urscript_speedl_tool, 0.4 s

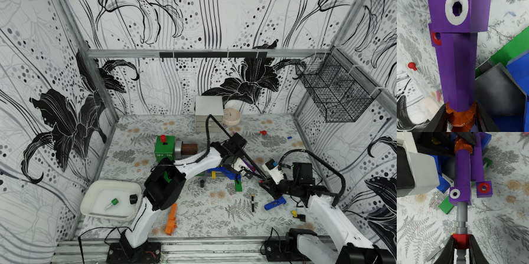R 283 785 365, -55 69 47, 76 18 63, 19. L 181 787 485, 42 83 38, -64 56 -52, 31. Camera 884, 0 77 64, 100 0 0

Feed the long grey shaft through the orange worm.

speedl(in_tool([0.000, 0.000, 0.000, 0.00, 0.00, 0.00]), a=5) # right
rq_move(244) # right
speedl(in_tool([0.000, 0.000, 0.000, 0.00, 0.00, 0.00]), a=5) # left
rq_move(131) # left
